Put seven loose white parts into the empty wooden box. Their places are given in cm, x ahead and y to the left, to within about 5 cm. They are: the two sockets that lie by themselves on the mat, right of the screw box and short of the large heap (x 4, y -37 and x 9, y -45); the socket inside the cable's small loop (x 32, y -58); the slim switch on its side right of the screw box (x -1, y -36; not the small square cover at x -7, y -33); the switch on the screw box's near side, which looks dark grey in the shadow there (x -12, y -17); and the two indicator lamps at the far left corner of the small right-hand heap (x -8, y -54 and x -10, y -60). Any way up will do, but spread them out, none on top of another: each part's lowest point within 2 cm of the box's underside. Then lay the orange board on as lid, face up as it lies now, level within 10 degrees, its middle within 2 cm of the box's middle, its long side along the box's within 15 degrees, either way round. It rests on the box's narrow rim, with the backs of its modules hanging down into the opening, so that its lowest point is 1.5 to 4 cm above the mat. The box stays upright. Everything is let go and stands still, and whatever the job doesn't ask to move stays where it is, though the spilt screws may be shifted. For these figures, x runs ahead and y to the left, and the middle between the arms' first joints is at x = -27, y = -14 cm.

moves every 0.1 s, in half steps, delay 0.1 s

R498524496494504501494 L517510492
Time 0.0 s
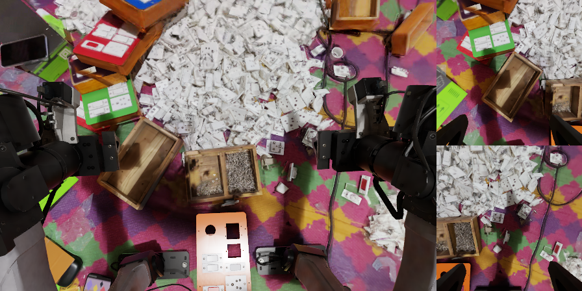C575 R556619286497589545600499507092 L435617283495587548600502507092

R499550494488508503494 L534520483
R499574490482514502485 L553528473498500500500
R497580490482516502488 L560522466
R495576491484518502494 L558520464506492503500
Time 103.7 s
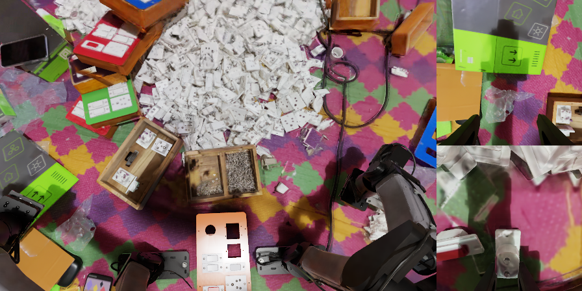C575 R597693264518598489451499413024 L385647247464591519546500589065

R498500500500500502477
R498500500500500502477
R498474500
R498450500
R498424500
R502404504
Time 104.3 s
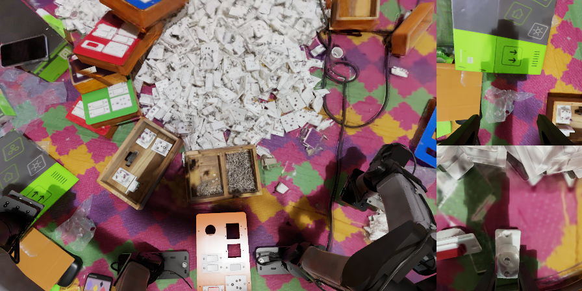C575 R596692263516598487451497413024 L385647247464591519546500589065

R502420504
R496444498
R491468493
R492474495
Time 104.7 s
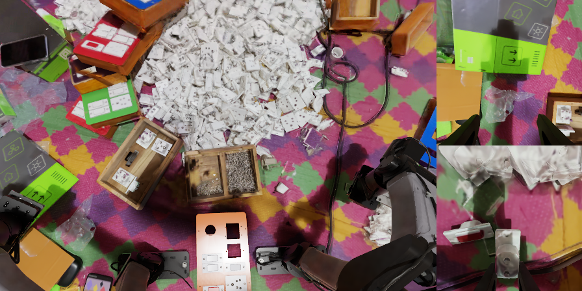C575 R597684264517598488451498413024 L385647247464591519546500589065

R498474500
R500474504
R501476506
R501482506
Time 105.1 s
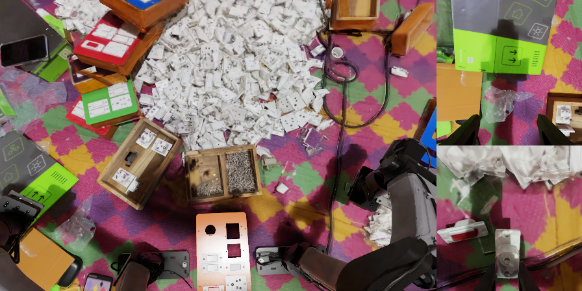C575 R597682263516598487451497413024 L385647247464591519546500589065

R500490504
hold
hold
hold
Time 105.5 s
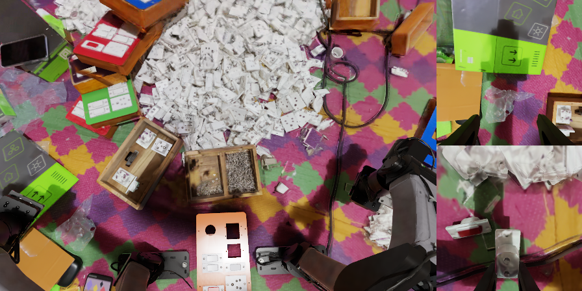C575 R597680263517598488451498413024 L385647247464591519546500589065

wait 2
R483496504500490500490
R463492506498480504490
R439484506495466506490
R417482506493454511490
R406484498491448513490
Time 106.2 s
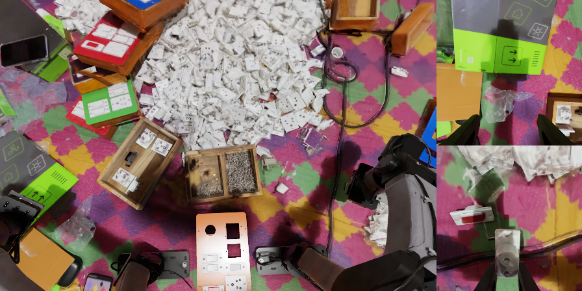C575 R592678266518598491460499408024 L385647247464591519546500589065

R402488492488446515490
R401492488488446515490
R399494486486446515490
R399496484486446515490
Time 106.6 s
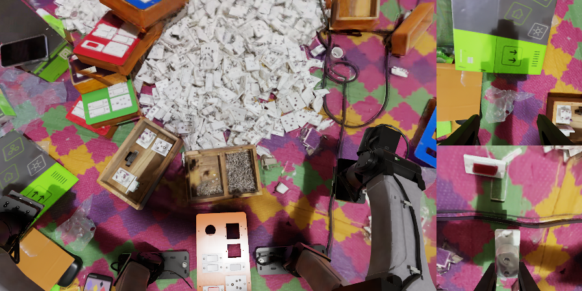C575 R579673269516599496487498401024 L385647247464591519546500589065

R401496482484448515490
R405494482487448513490
R407492487487448513490
R408486491491448511490
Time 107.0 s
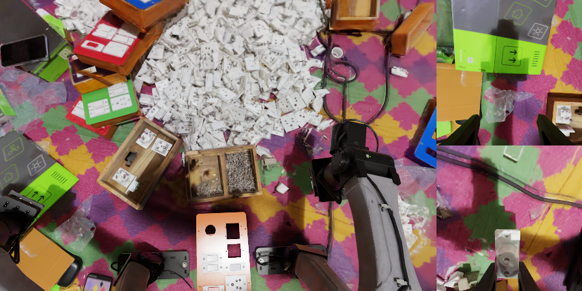C575 R563670269512599496515494401024 L385647247464591519546500589065

R410482495493448511490
R412480499495448510490
R414480499497448510490
R414484499497448510490
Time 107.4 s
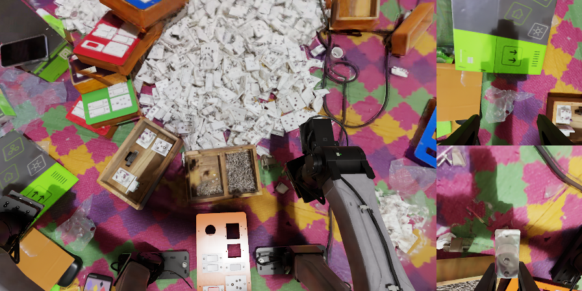C575 R549667270508600497543494410024 L385647247464591519546500589065

R414488499495448508490
R411492501495448508490
R411498503493448507490
R411506503493448505490
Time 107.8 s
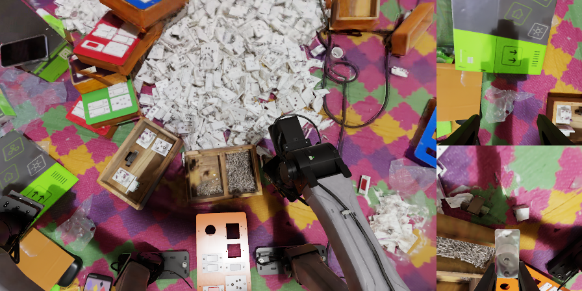C575 R535663271504600501566498425024 L385647247464591519546500589065

R411512501493448505490
R409512503495448506490
R407512509497448506490
R404514514499446506490
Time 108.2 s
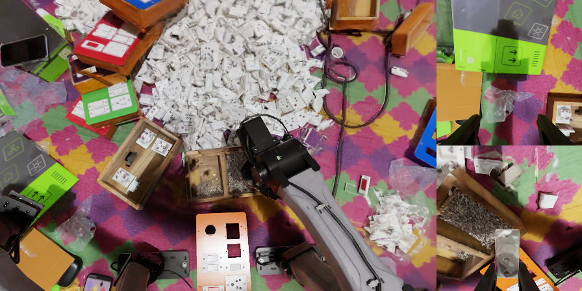C575 R521663270502600500584499446024 L385647247464591519546500589065

R402514516501446506490
R401516520503446506490
R397514522505446509490
R395516522507444509490
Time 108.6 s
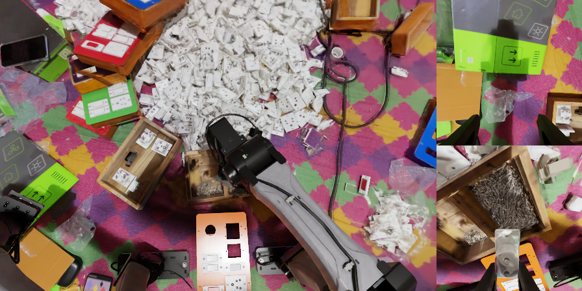C575 R508663271500600500596500471024 L385647247464591519546500589065

R395516522507444509490
R393518521507444507490
R393518521507444507490
R391520521509442507490
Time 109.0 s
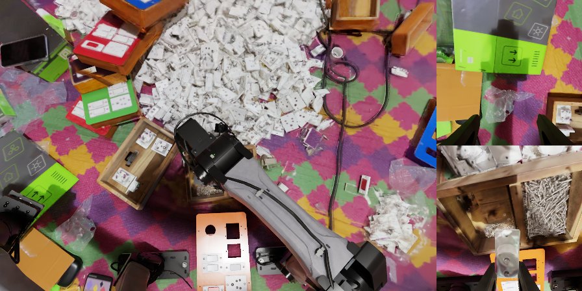C575 R494662273497600503600503498024 L385647247464591519546500589065

R394520519509442507490
R392520519509442507490
R392520519509442507490
R392524517510442505490
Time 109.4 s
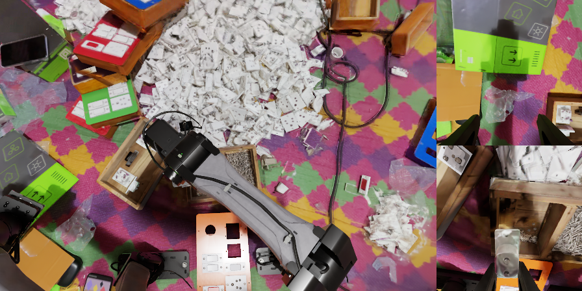C575 R480662275494600505597505526024 L385647247464591519546500589065

R394528515510442505490
R396536514510442503490
R398542512510440503490
R398548512512440503490
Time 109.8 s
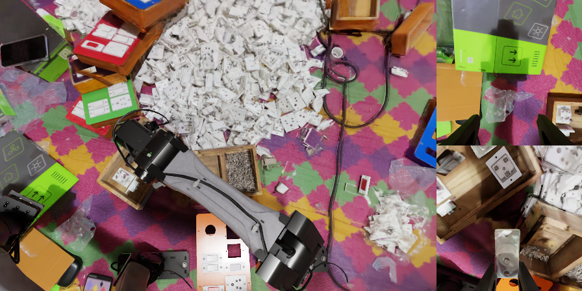C575 R465663277490599507586505551024 L385647247464591519546500589065

R398552512512440503490
R396558514514440503490
R396564516514440503490
R408582513514448503490
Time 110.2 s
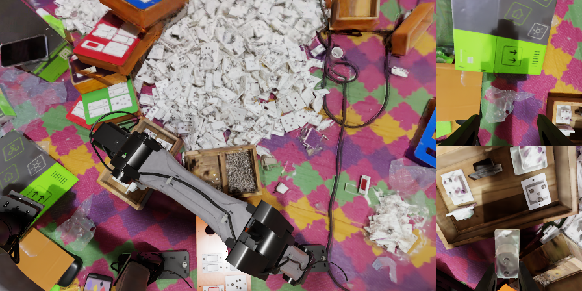C575 R453667278488599508568503573024 L385647247464591519546500589065

R425592510512458503490
R445584508510470503490
R459582508508482503490
R469582507506488503490
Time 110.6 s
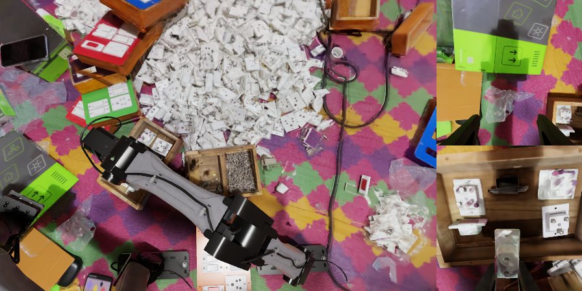C575 R445674279485598509554500584024 L385647247464591519546500589065

R478588502502492500490
R482586500502494498490
R482582500
R482576500
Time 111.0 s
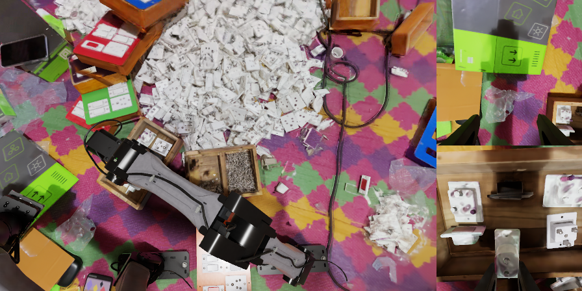C575 R444679279484598510552500586024 L385647247464591519546500589065

R484572500
R486572499
R486572497
R488572497
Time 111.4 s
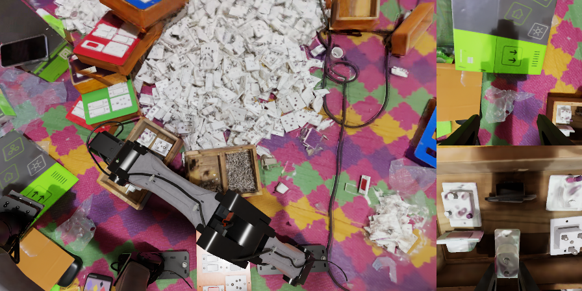C575 R443682280484598510552500586024 L385647247464591519546500589065

R488566497
R488562497
R488556497
R490556497
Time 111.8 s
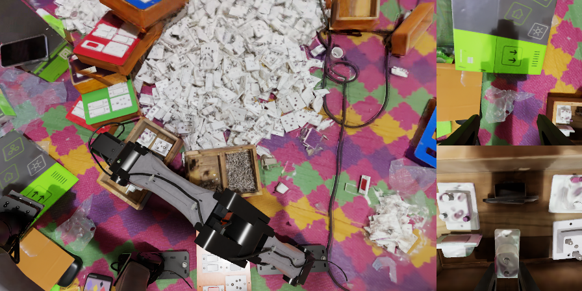C575 R443684280483598510552500586024 L385647247464591519546500589065

R490554497
R490556495
R492548495
R494530497
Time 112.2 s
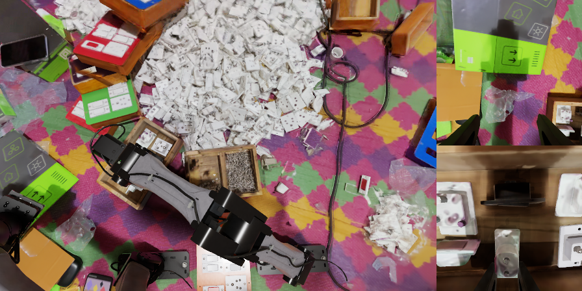C575 R442689279485598509551500586024 L385647247464591519546500589065

R492506503
R494500503
hold
hold
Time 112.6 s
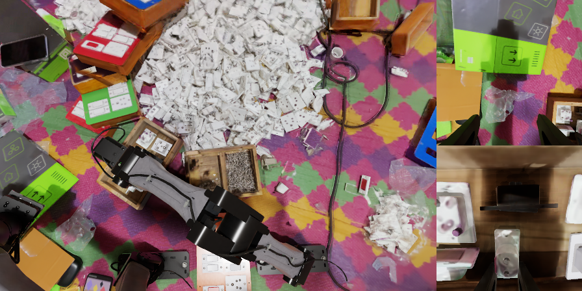C575 R441691279484598510550499587024 L385647247464591519546500589065

R504502498
R504500498
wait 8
R502500498498500500514
R502500498498500500509
R502500498498500500507
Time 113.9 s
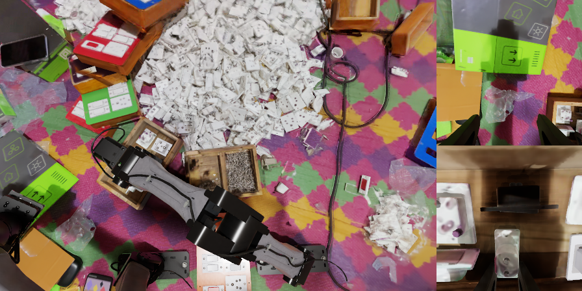C575 R441691279484598511550499587029 L385647247464591519546500589065

hold
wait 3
R498474504
R495450506
R493402509502500504500
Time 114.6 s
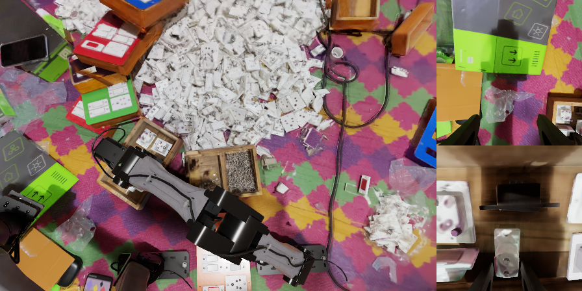C575 R442691279485598510550499587032 L385647247464591519546500589065

R486360515503502506500
R521378508502508504500
R562410498500514500500
R598446488495520493500
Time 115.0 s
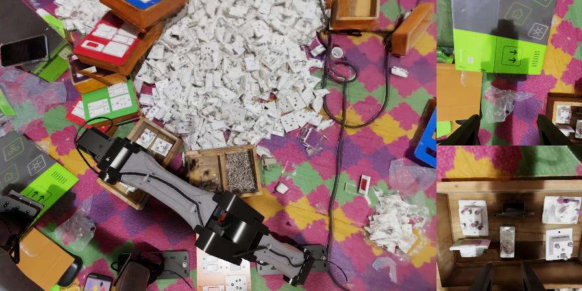C575 R439677281481598512550499587032 L385647247464591519546500589065

R605448495496524498500
R598442506501530506500
R594444507503530508500
R561448512507526513500
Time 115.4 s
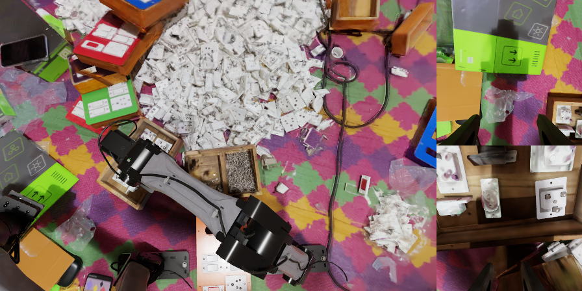C575 R457676277491599507557499582032 L385647247464591519546500589065

R553452515509524513500
R557456516511526513500
R575458512509530513500
R556456518511526513500
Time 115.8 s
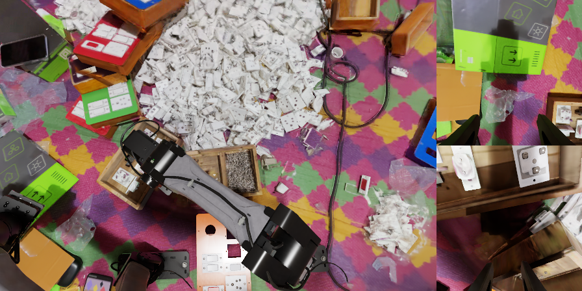C575 R469674275493600506564500577032 L385647247464591519546500589065

R554454520511526513500
R558460518511526513500
R577466512509528509500
R561464514511524509500
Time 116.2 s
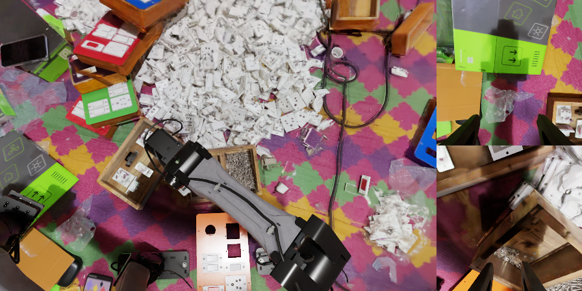C575 R480673275493600507571500570032 L385647247464591519546500589065

R559462516511524511500
R565466513511526509500
R584470508509530507500
R561468510511524509500
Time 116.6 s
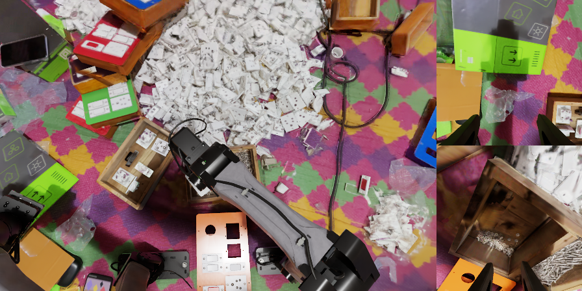C575 R492671274494599508578500563032 L385647247464591519546500589065

R561470510511524507500
R570474507509524507500
R586478507508528505500
R568476507510522505500
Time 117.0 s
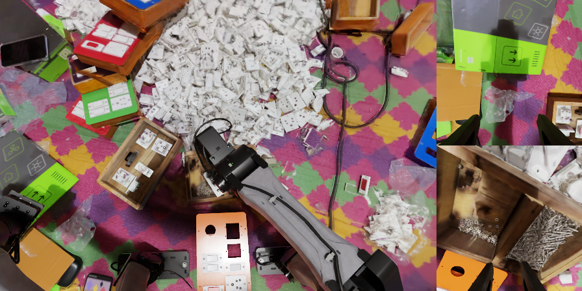C575 R503670274494599509584500554032 L385647247464591519546500589065

R564474504510520505500
R570478501510518505500
R589482499508522503500
R568480499508516503500
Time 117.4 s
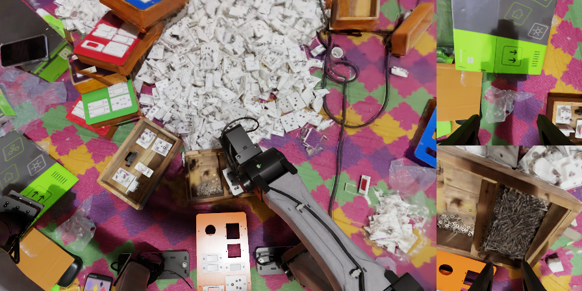C575 R515669275494599512590500544032 L385647247464591519546500589065

R567482495506514503500
R573484491504514500500
R592486487504518500500
R569484489504512500500
